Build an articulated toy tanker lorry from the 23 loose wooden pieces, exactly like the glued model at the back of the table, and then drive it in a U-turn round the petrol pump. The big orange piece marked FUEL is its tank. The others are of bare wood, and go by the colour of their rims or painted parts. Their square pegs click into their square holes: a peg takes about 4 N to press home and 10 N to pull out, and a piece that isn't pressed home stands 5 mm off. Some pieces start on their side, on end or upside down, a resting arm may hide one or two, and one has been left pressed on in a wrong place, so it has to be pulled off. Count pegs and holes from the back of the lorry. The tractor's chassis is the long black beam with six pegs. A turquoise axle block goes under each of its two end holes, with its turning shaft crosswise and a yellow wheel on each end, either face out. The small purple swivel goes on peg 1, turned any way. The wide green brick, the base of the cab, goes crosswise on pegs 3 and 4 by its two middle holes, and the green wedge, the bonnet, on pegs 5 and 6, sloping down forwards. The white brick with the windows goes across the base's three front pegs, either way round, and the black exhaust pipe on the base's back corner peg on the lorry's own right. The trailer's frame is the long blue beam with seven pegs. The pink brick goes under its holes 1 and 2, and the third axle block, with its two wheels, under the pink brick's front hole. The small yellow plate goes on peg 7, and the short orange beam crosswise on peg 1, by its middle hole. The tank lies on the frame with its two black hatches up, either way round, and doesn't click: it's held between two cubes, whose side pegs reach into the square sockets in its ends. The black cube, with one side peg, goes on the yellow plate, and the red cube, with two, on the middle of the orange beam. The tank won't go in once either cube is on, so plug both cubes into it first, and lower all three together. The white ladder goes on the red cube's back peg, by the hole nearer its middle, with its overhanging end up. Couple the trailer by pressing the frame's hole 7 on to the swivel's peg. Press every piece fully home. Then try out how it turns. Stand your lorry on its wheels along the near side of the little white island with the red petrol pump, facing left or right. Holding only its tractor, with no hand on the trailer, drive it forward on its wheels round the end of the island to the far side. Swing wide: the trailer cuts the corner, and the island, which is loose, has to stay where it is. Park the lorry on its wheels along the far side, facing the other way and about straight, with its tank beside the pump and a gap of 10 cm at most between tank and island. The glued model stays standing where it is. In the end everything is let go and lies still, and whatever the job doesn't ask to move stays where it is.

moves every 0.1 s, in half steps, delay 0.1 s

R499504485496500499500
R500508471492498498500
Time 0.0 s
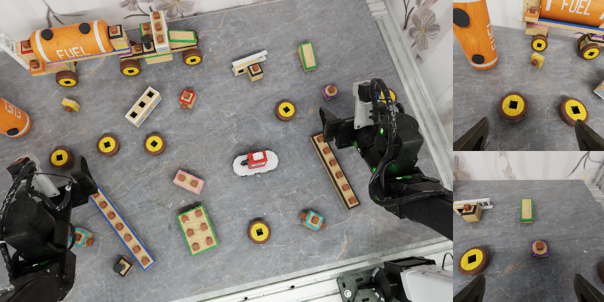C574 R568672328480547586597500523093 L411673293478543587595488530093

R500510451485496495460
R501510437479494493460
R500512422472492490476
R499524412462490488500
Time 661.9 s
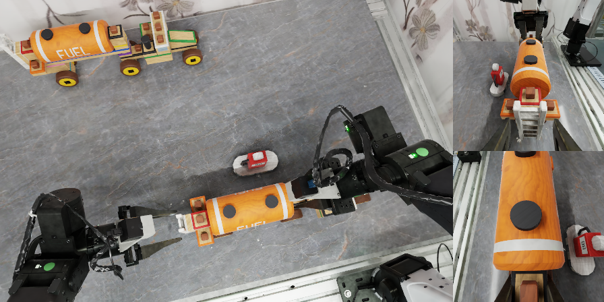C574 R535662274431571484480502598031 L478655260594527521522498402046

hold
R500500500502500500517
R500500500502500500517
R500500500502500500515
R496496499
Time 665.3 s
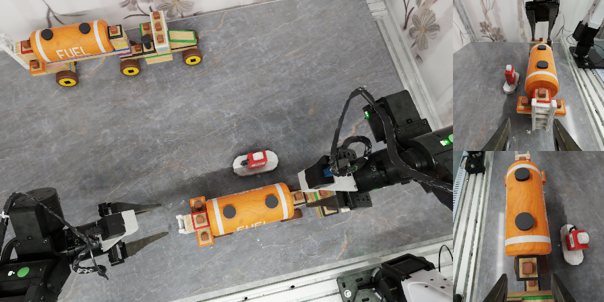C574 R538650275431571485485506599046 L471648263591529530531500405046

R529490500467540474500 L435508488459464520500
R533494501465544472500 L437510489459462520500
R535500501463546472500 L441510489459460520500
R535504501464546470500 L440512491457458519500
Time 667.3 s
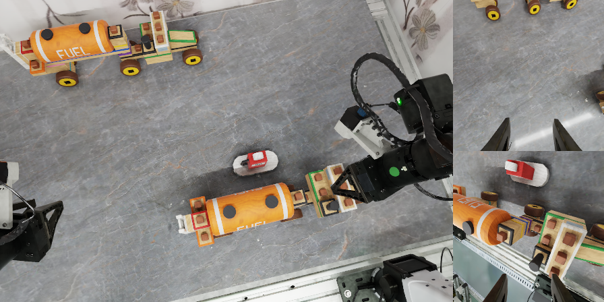C574 R555647277456589492582544537046 L425637268511580559599489495046

R521512509491524484500 L462512494484474507500
R521512509493522484500 L467510493487478505500
R521512509493520486500 L468508497487478505500
R520512510495520487500 L468508497489480506500
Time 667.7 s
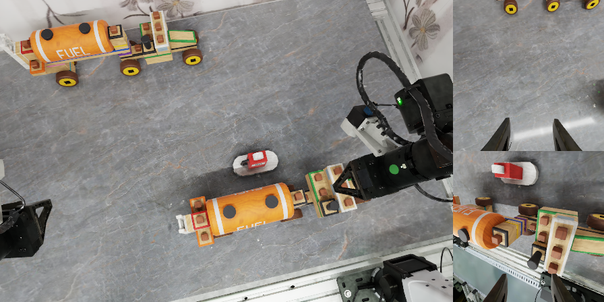C574 R556647277458591492587542526046 L420637268503582557599492507046

R518512510495518487500 L470510496487480505500
R518512510495518487500 L470510496489482506500
R517510508495516487500 L472508496489484504500
R517510508497512487500 L478510495489486504500
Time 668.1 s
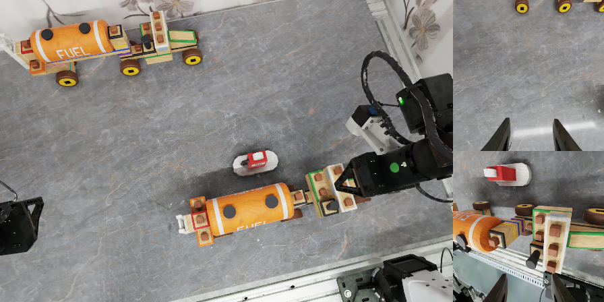C574 R557647277460591493589541518046 L417636269498583556599493514046

R515510507499508487500 L485512495491490502500
R514510509500506490500 L489514494491494502500
R512510509500504490500 L493514494491494502500
R512510509500504490500 L493514494491494502500
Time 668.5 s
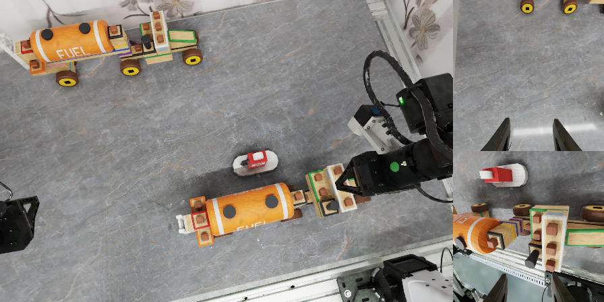C574 R557647277461592493591540515046 L416635269496583555598494517046

R511508506500502492500 L493514494491496502500
R507506506 L495512495494498501500
R503506505 L498508498
R501504504 L498504498
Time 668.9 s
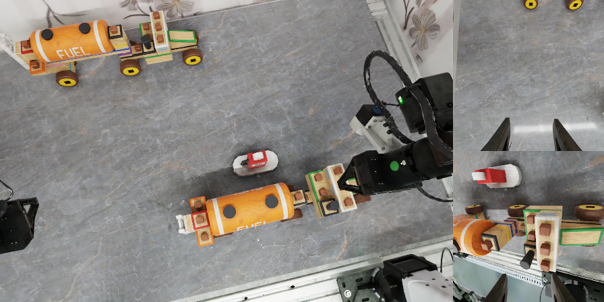C574 R559648278464593493592536514046 L415637268494585553598495519046

hold
hold
hold
R503502503497514497500 L481496502497490503500
R509504504491530492500 L464492505495482505500
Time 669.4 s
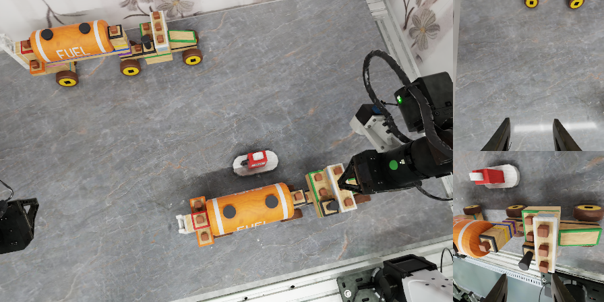C574 R559648278465593493592536514046 L415637268494585552598495519046

R516506503488542487500 L452486506494476507500
R520508504487548485500 L448482505496476507500
R522510505487550485500 L465486501499482506500
R522510503487552485500 L480490498500490502500
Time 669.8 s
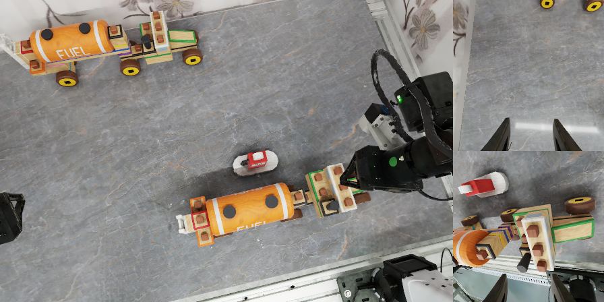C574 R561649279469595494595531495046 L409636269487587548596499528046

R524512503487554485500 L493494496
R524514501487556483500 L494494499
R524518501487556483500 L496494501
R525520499487556483500 L496494501
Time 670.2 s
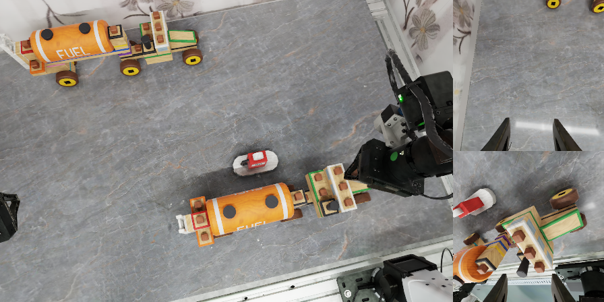C574 R563650280474597496592524470046 L407636269485587547595500531046

R525522499487556483500 L498494502
R525524497487556483500
R523526497489556483500
R523528497489556483500
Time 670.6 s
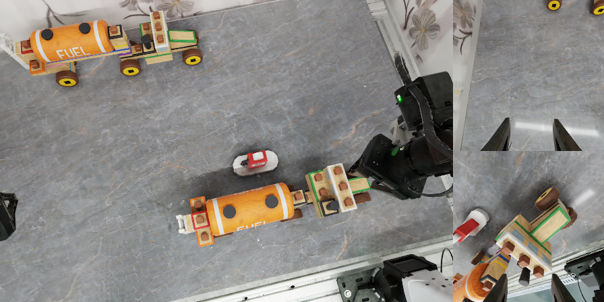C574 R566651280480598498583516446046 L407635269485587548595499531046

R523530497491556484500
R525530497492556482500
R525532497494556482500
R523532497494556482500
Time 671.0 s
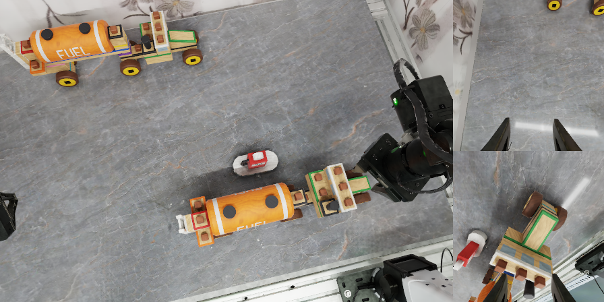C574 R568655281486599499566508425046 L407635269485587548595499532046

R521536496496556483500
R517536497496554483500
R515536497497548483500
R513534497499544485500
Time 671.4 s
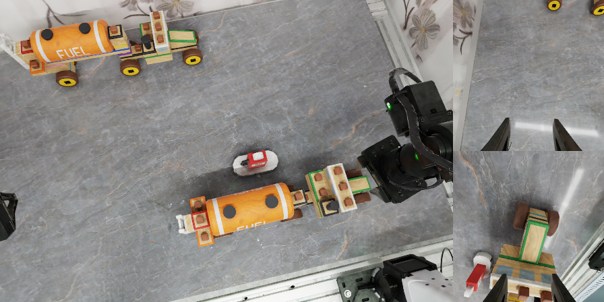C574 R570659281492600499544503410046 L407635269485587548595499532046

R511534494499538487500
R510532494499532487500
R508524493498522489500
R508524493498514491500
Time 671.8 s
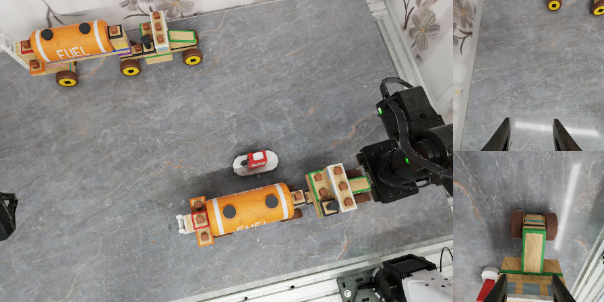C574 R571662281496600501528502404046 L407635269485587548595499532046

R508526491498508491500
R508530490495504493500
R508526490495502493500
R508520491497500493500
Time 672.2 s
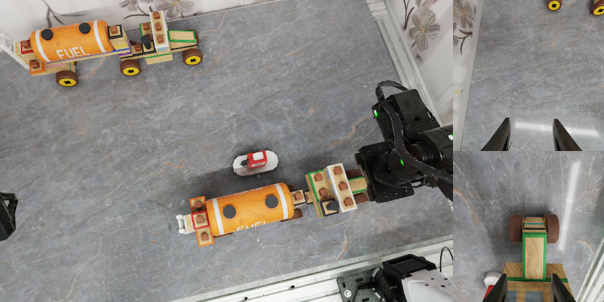C574 R571664282497600501523502403046 L407635269485587548595499532046

R508516490497500493500
R508514490497500493500
R507512487495500493500
R507512487495500493500
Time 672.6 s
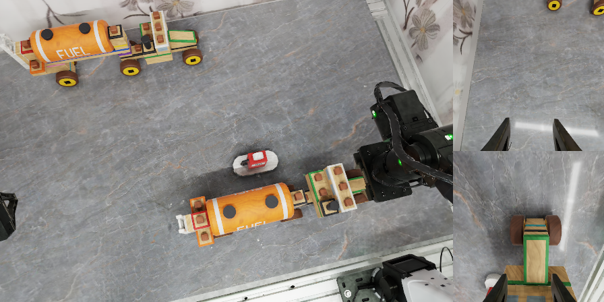C574 R571666282498600502522502403046 L407635269485587548595499532046

R507508487495498495500
R506506491
R503502495
R503502495
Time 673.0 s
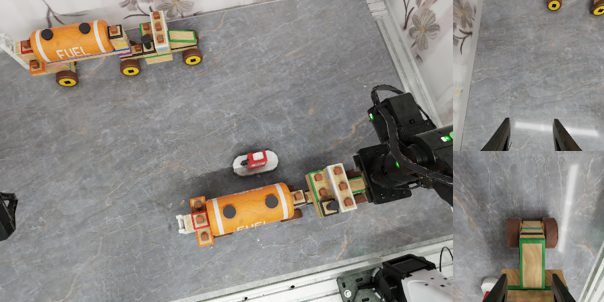C574 R571667281500600501522501403046 L407635269485587548595499532046

R501502494
R501502494
hold
hold
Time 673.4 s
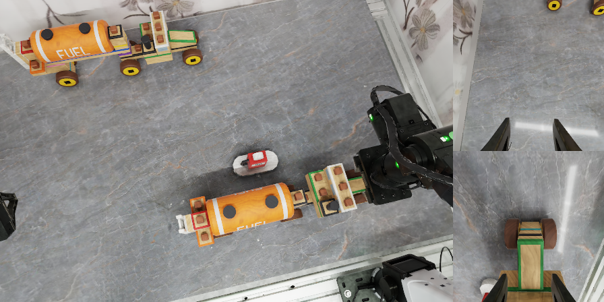C574 R572667281500600500522500403046 L407635269485587548595499532046

hold
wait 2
R500512500
R500524500
R499526504
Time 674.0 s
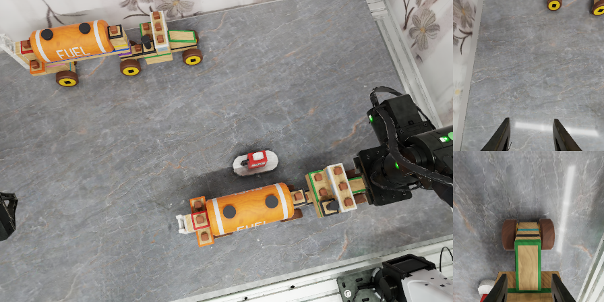C574 R572668280501600498523498403046 L407635269485587548595499532046

R496522511
R495518515508500502500
R495518515508500502500
R495518513506500501500
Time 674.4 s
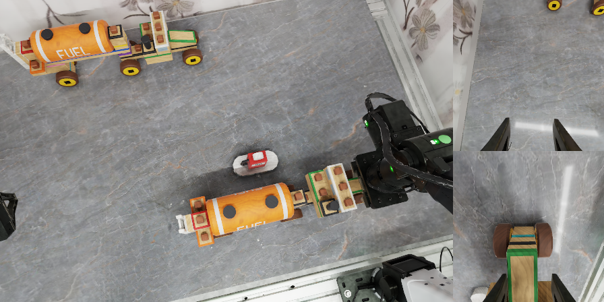C574 R572672279501600497523497403046 L407635269485587548595499532046

R495516513506500501500
R495516513506500501500
R495512513506502501500
R495506513506502501500
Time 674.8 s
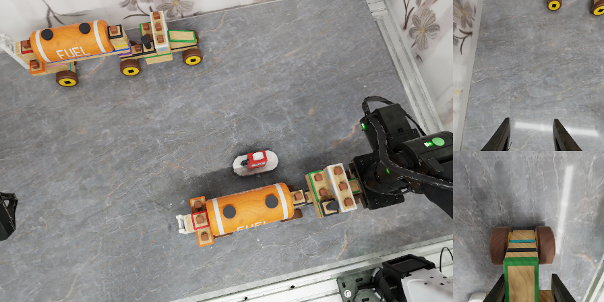C574 R572675279501600497523497403046 L407635269485587548595499532046

R495502513506500501500
R496500511506500501500
R498500510
R496500509
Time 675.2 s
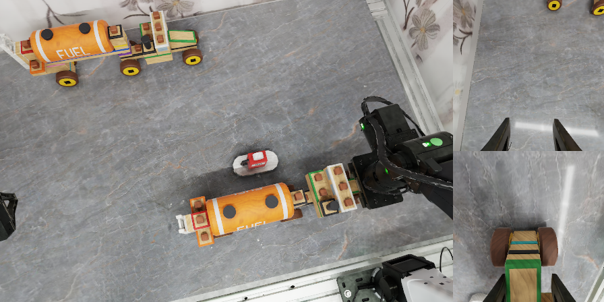C574 R572675279501600498523497403046 L407635269485587548595499532046

R498500510
R498500508
R499500504
hold
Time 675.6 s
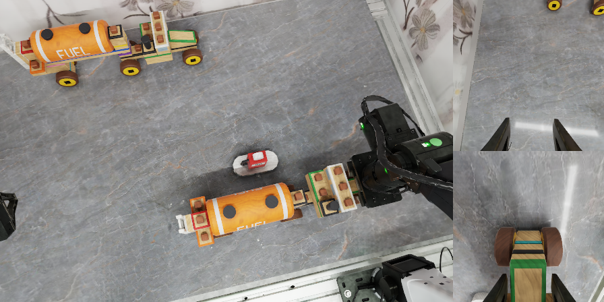C574 R572675280500600499523499403046 L407635269485587548595499532046

hold
hold
R500500498500500500460
R500500498500500500460
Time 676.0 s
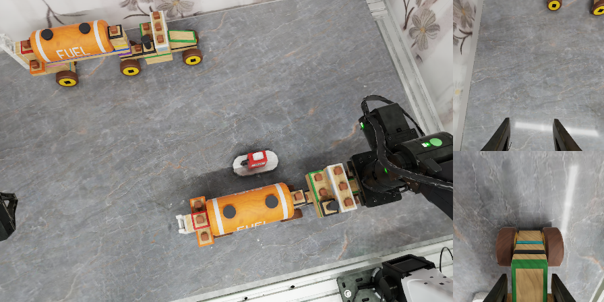C574 R572675280500600500523500403038 L407635269485587548595499532046

R500500500500500500471
R500500498500500500470
R500500498500500500470
hold
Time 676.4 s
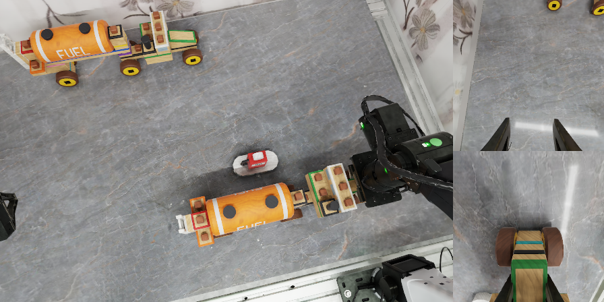C574 R572675280500600500523500403031 L407635269485587548595499532046

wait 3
R515500505500498500490
R528502510500494500490
R548502525500482500490
R561500538500468500490
R557500549500454498490
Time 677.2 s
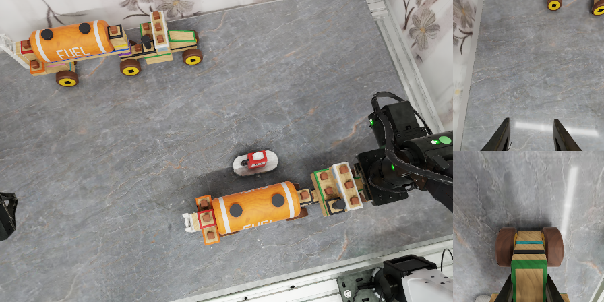C574 R576675282500600500524500403031 L407635269485587548595499532046

R549500560500440498490
R539500566502434498490
R538500570502432498490
R536500569502432498490
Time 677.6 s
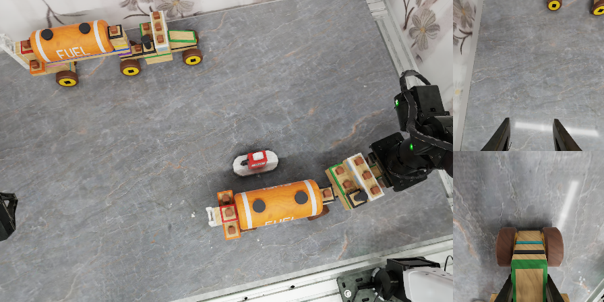C574 R584675289501600499543499410031 L407635269485587548595499532046

R533498573502430498490
R527498575502432500490
R524498577502432500490
R520498576502432500490
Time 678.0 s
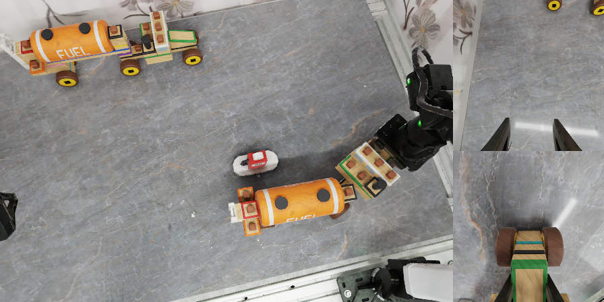C574 R590675299501600500567499425031 L407635269485587548595499532046

R514498579502434500490
R510498578502434500490
R506498577502436500490
R502498576500436500490
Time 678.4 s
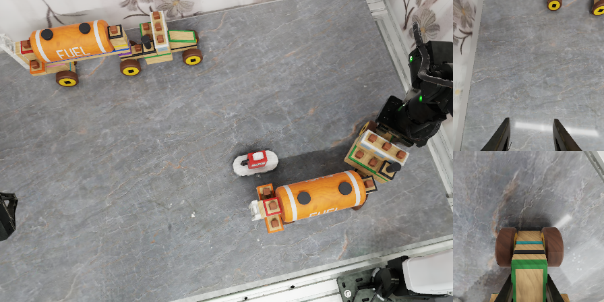C574 R592675310501600500585499448031 L407635269485587548595499532046

R498498575500436500490
R490498574500436500490
R483498570500436500490
R477498569500434500490
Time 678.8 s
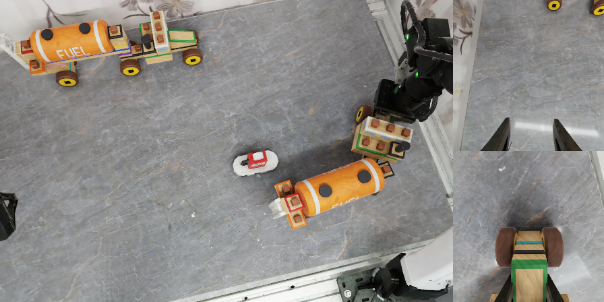C574 R592675322501600501596499472031 L407635269485587548595499532046

R473498568500436500490
R470498563500438500490
R470498555500444502490
R474498544500454502490
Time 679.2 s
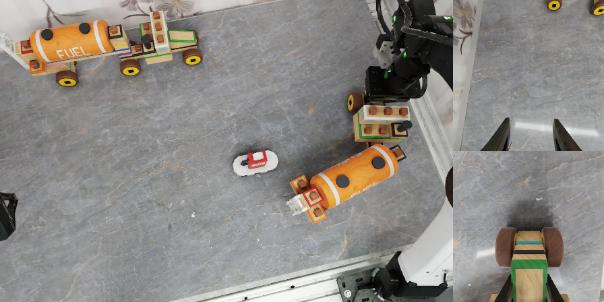C574 R588675332501600501600499500031 L407635269485587548595499532046

R478498536500462502490
R479498530500466502490
R480498526500470502490
R481500522500474502490
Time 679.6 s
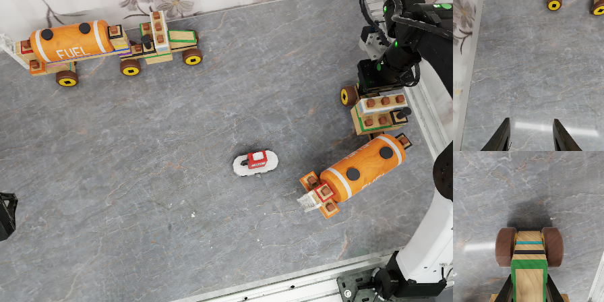C574 R585675337501600501599498517031 L407635269485587548595499532046

R484500517500482502490
R484500517500482502490
R482500519499482504490
R479500520499480504490
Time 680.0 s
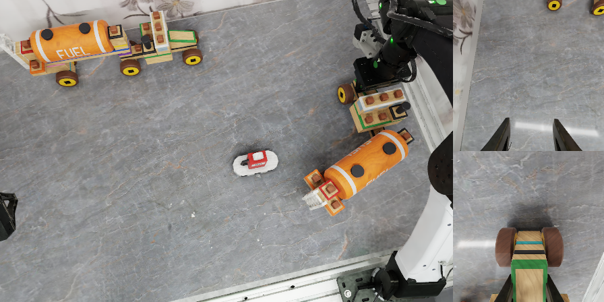C574 R584675339502600502597498524031 L407635269485587548595499532046

R482500517499482504490
R485500511499486504490
R488500508499490504490
R490500508499492504490
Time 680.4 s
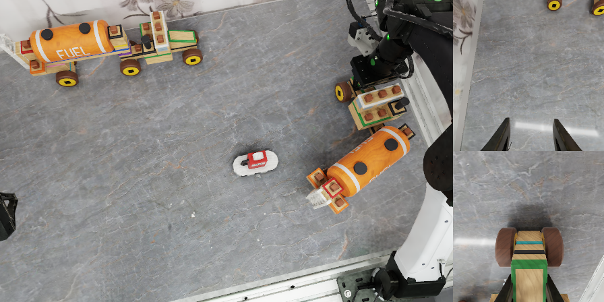C574 R583675341502600502595498530031 L407635269485587548595499532046

R490500508499494504490
R490500506
R493500503
R494500499
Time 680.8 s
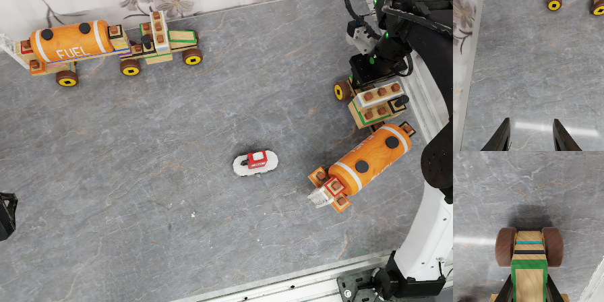C574 R582675342502600502595498532031 L407635269485587548595499532046

R496500499
hold
hold
hold
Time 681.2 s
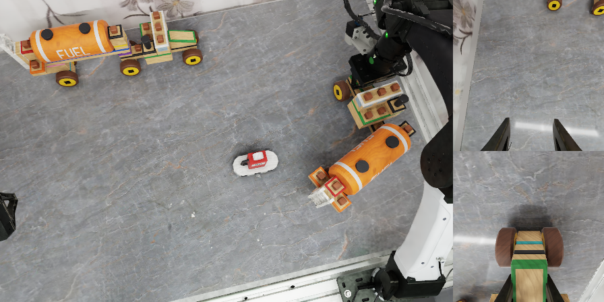C574 R582675342501600501594498533031 L407635269485587548595499532046

R498500500500502502516
R498500500500502502516
R498500500500502502514
hold
R503500505
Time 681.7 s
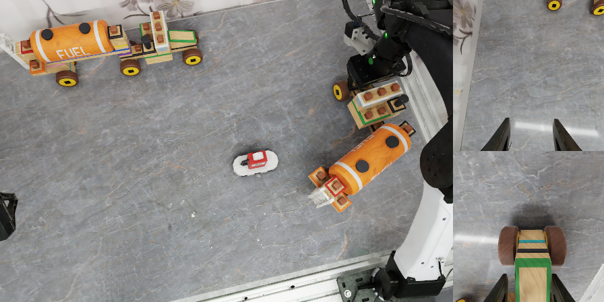C574 R581675341500600500594500534045 L407635269485587548595499532046

R503500505
R505492505
R505484503503500497500
R506472501
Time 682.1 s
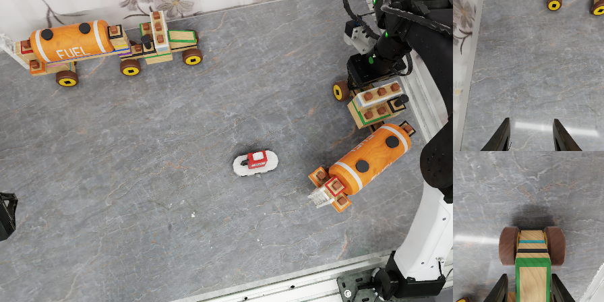C574 R581674342500600501594499534045 L407635269485587548595499532046

R506464499
R507460497
R507460495
R506478489
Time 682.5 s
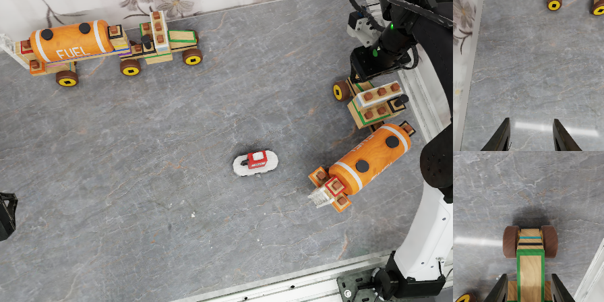C574 R581669343500600504594499534045 L407635269485587548595499532046

R506492489495502497500
R506500491495502497500
R507500495
R507502497
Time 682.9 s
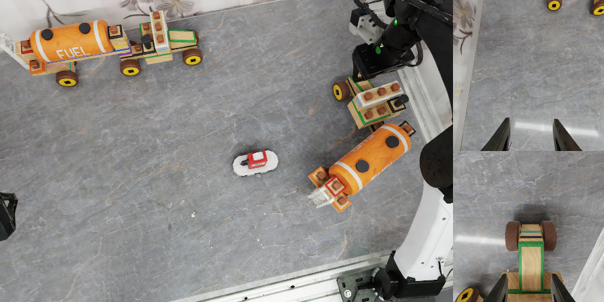C574 R581667342500600503594499533045 L407635269485587548595499532046

R507504497
R507504497
R504504499
R504502499
R504502499
hold
